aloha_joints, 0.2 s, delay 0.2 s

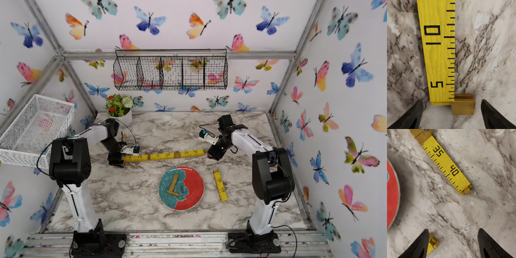R joints 14 105 76 -43 -17 -42, 379 -163 90, 20 35 -91, 85 -53 -2, 61. L joints 2 121 85 -55 7 88, 381 299 22, -2 -10 -99, -100 -6 2, 78. Camera -121 -63 884, 63 -1 -77, -1 -100 0
[0.027, 2.104, 1.482, -0.960, 0.120, 1.530, 0.84, 0.241, 1.841, 1.332, -0.758, -0.288, -0.725, 0.66]

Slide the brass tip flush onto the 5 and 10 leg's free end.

[0.027, 2.105, 1.454, -0.928, 0.119, 1.527, 0.84, 0.241, 1.841, 1.332, -0.758, -0.288, -0.725, 0.67]
